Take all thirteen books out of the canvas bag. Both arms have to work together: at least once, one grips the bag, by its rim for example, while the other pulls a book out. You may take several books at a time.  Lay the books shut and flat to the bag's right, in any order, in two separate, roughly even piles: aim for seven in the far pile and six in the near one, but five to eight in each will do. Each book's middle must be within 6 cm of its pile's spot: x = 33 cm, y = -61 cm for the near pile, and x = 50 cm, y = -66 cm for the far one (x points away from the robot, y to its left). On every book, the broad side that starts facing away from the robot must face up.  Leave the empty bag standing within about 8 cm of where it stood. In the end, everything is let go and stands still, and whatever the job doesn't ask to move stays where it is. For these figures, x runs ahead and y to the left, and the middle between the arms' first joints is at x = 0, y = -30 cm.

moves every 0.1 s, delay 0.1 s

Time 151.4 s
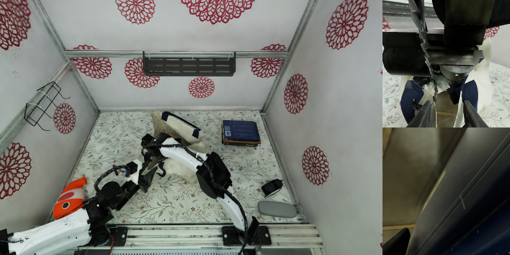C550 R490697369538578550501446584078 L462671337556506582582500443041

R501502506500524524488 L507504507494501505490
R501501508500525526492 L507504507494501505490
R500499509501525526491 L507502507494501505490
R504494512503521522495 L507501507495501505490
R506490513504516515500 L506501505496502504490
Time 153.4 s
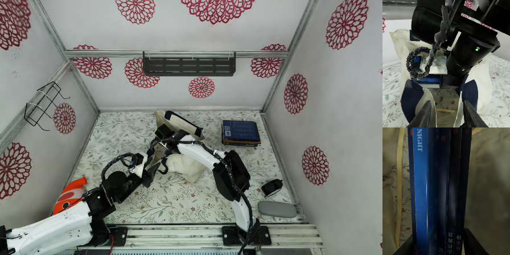C550 R486697373500589546553461575050 L465669340556517581583500444041

R509498502501502498500 L501497499
R507501500500502497500 L501497500
R506503499499501497500 L501497500
R505503499 L501497499
R505503499 L501497499
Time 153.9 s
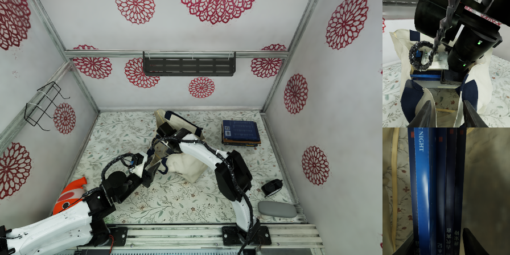C550 R487695373500588548554460574050 L465669340556517581583500444041

R505503499 L501497500
R504503499 L501498500
R503503499 L501498499
R501502499
R500502500
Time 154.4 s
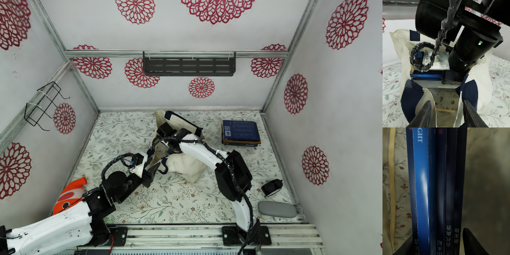C550 R489696373502588547553459574050 L465669340556517581583500444041

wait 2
R499501501
R499501501
R498501501
R498501501
R498501500
R497502500
R497502500
R497502500500500501460
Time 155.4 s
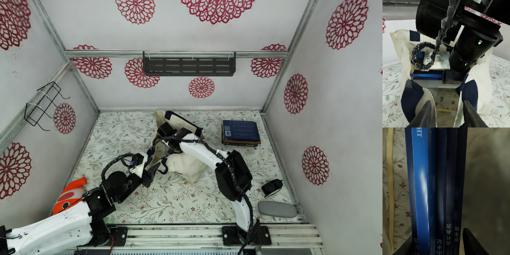C550 R489695373503588547553459574050 L465669340556517581583500444041

R497501500500500501460
R497502500500500501460
R497502500500499501460
R497502500500499501460
R497501499
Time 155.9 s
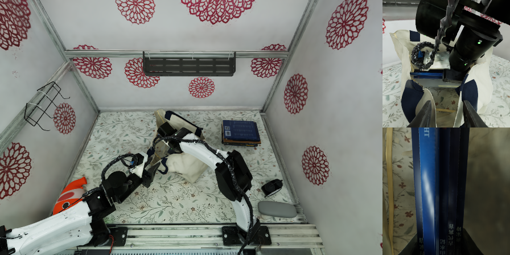C550 R489695373503588547553458574042 L465669340556517581582501443040

R497501500
R497502500
R497502500
R497502499
R497501500
R497502500
R497501499
R498501500
R498501500
R498501500
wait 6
L500499500499500500518
L500500500499500500518
L500500500499500500517
L501490501503500496500
L502484502504500494500
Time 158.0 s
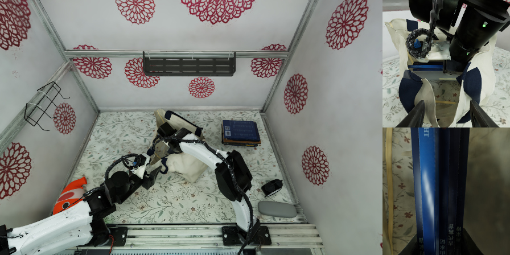C550 R489695374503588548553458574042 L464674340554524581583503444057

L503484502504501494500
L503484501504501494500
R501499493493504503490 L499483496504501495516
R502497487486507505490 L495484491503500496516
R502492486483509508490 L487483481502500498509
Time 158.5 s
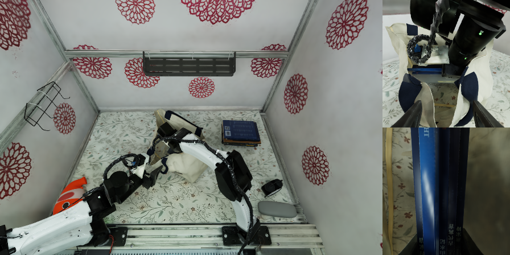C550 R489695374503588547554459574042 L464670339556518581582501443073

R501487485481511510490 L480487473
R501485482481510509490 L474492468498499503500
R500482480481510508490 L471495467497497505500
R501484479484507505490 L477502479496496506500
R503480479485505504490 L480504485495495507500
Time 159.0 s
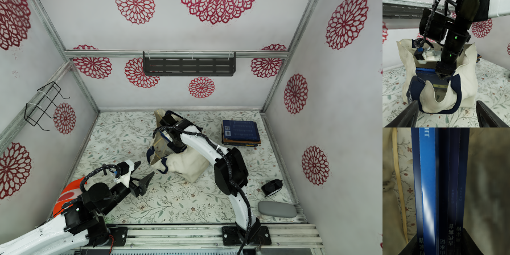C550 R488693375496594533568478570042 L458660326561510578579498439073

R504477479485504504490 L481505488496495507500
R504472480485503505490 L483502492497495505500
R504469482485502506490 L487499496498496504500
R506464485487500507490 L490501502498495504500
R506460489489498508490 L492501502499496503500
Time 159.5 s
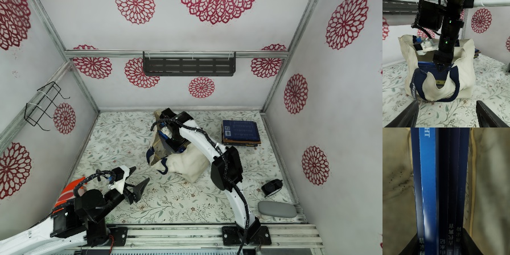C550 R485690372489598517570495571041 L455662323559516579580500440073

R508454492493494511490 L494499502500497502500
R510449494496491513490 L494498501500497502500
R514446493498488516490 L496497501
R515444493500487517490 L497497500
R515445492501488518490 L498499501
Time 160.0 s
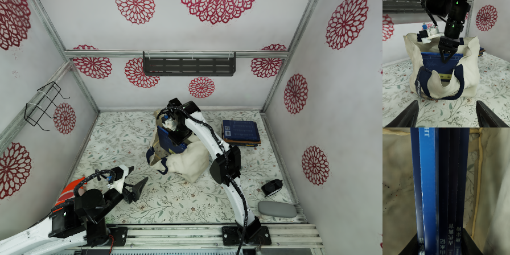C550 R487681374475596507564511576041 L453661323556516581582501443073

R514441490502489520490
R514437488503491522490
R515431487504493524490
R516422487506496526490
R511426484507497522490
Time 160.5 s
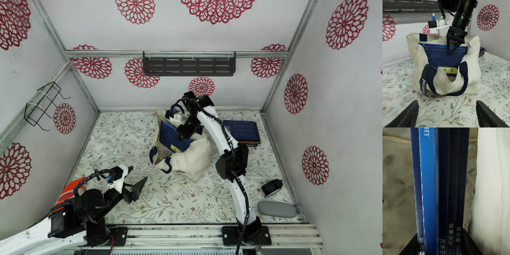C550 R494675377458591501558525578041 L453662323555517581583501444073

R510422483507498523490
R508418483508500524490
R504427481507499522490
R507420483509501524490
R503427481510500520490
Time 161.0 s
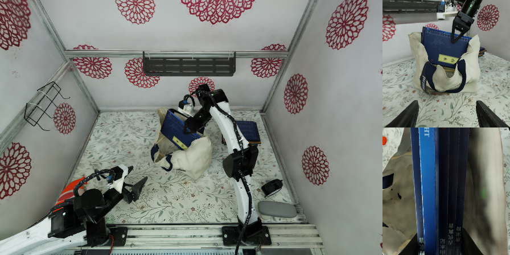C550 R499665379446584505557532576041 L453662323555517581583501444073

R500431481509500519490
R499426482511501521490
R500419484513502523490
R500424484512501521490
R499430483512499518490
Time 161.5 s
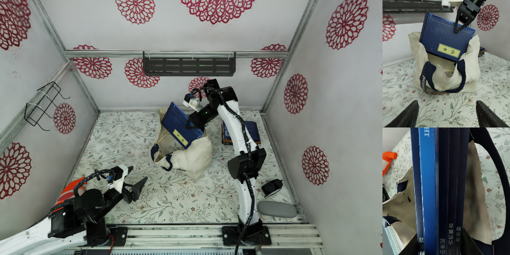C550 R502655380438578513559535573041 L453662323555517581583501444073

R498427482513499519490
R500419478517498520490
R500421478518498519490
R499425477517497517490
R501421474520496517490
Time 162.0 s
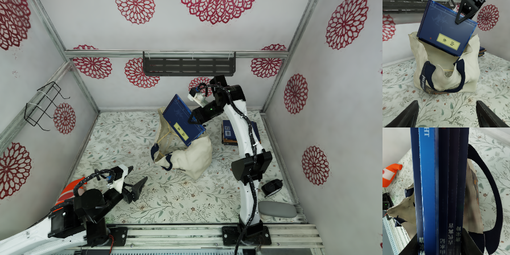C550 R505647380434572520560534573041 L453662323555517581583501444073

R498432476517495515490
R501427476519496515490
R500432477517496514490
R508428470521495512490
R506432471521494511490
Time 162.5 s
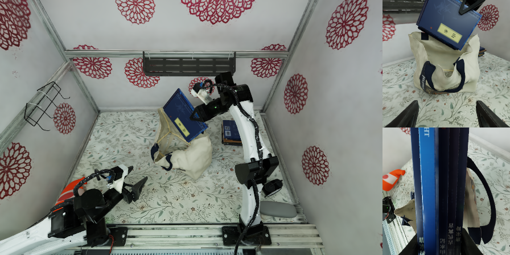C550 R506641379432569524559532574041 L453662323555517581583501444073

R513427464525493510490
R508433466523493509490
R508436465523492508490
R516443465525491503490
R527450462526491497490
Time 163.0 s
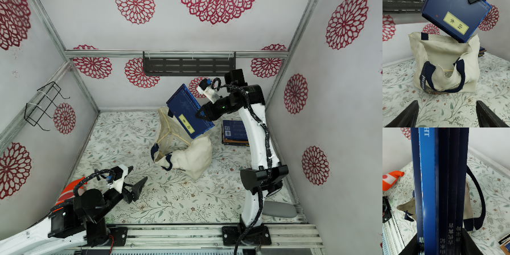C550 R512632375432565533558521579041 L453661323556517581583501444073

R528455463524492496490
R532458461525493493490
R534462461526493490490
R529466464523494491490
R533468466524495489490
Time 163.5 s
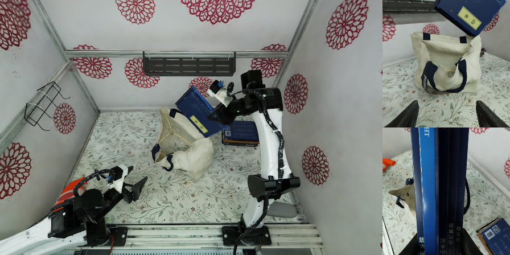C550 R526628368438567541556500583041 L453661323556517581583501444073

R535470466525495487490
R529471470523495488490
R533472471525496486490
R534473472527496485490
R524473475523496489490
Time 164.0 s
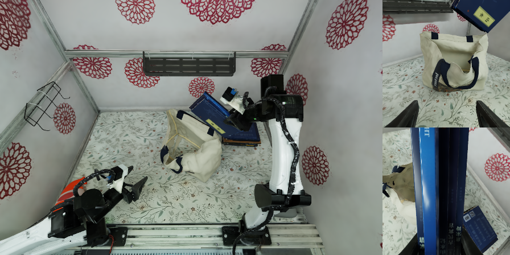C550 R541628362448569550552479583041 L453661323556517581583501444073

R524472480527496487490
R523473484531495485490
R527486486532496482490
R530490489534498480490
R524494496535497479490
